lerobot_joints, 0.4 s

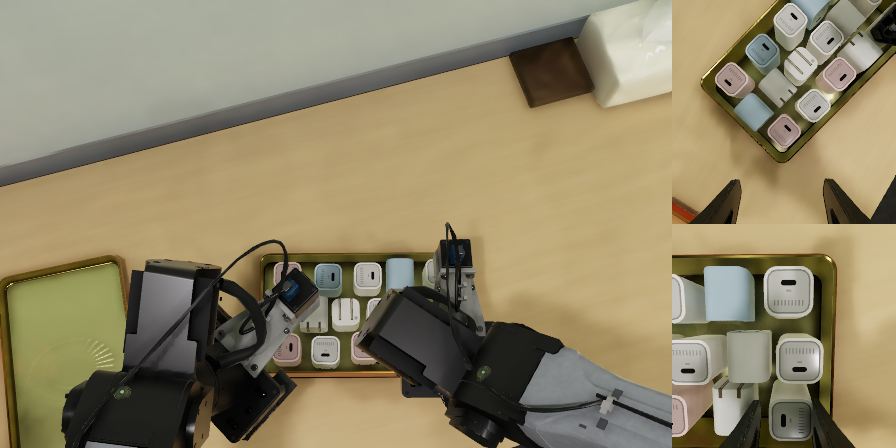R joints 42 80 38 -38 17 56, 212 -104 40, 33 -9 -94, -27 -96 0, 36. L joints -23 76 48 -43 15 36, 240 83 98, 19 -36 -91, -87 -48 0, 59. Camera 111 41 838, 31 -9 -95, -28 -96 0
{"right_j1.pos": 41.9, "right_j2.pos": 79.5, "right_j3.pos": 38.4, "right_j4.pos": -37.7, "right_j5.pos": 16.6, "right_j6.pos": 55.8, "right_grip.pos": 40, "left_j1.pos": -23.0, "left_j2.pos": 76.1, "left_j3.pos": 48.3, "left_j4.pos": -43.1, "left_j5.pos": 14.5, "left_j6.pos": 35.7, "left_grip.pos": 64}

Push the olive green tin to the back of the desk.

{"right_j1.pos": 41.3, "right_j2.pos": 73.0, "right_j3.pos": 44.2, "right_j4.pos": -47.8, "right_j5.pos": 16.0, "right_j6.pos": 52.3, "right_grip.pos": 65, "left_j1.pos": -23.0, "left_j2.pos": 74.9, "left_j3.pos": 49.2, "left_j4.pos": -43.1, "left_j5.pos": 14.6, "left_j6.pos": 35.7, "left_grip.pos": 65}
